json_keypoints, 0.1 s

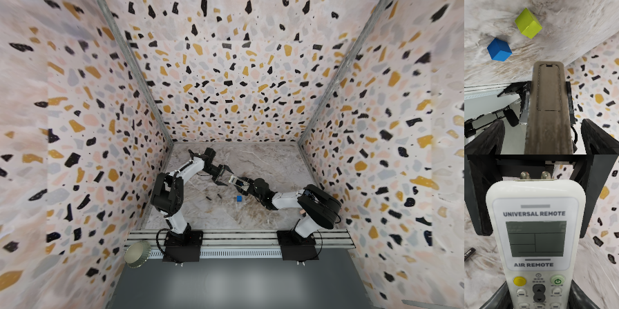R 284 12 133, 62 74 -28, 75 -45 48, 48. L 283 61 169, -15 -80 -59, 75 -47 45, 75. Camera -139 49 877, 66 -1 -75, -1 -100 0
{"right": {"points": [210.5, -76.5, 166.1, 258.6, 27.3, 116.5, 310.0, -3.3, 149.3]}, "left": {"points": [300.5, 156.7, 239.4, 318.7, 38.8, 190.3, 247.1, 83.8, 147.3]}}

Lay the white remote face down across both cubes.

{"right": {"points": [210.8, -77.2, 165.4, 275.3, 16.6, 125.4, 294.2, 5.4, 137.5]}, "left": {"points": [292.8, 148.9, 246.8, 316.0, 32.2, 197.6, 246.3, 74.8, 152.4]}}
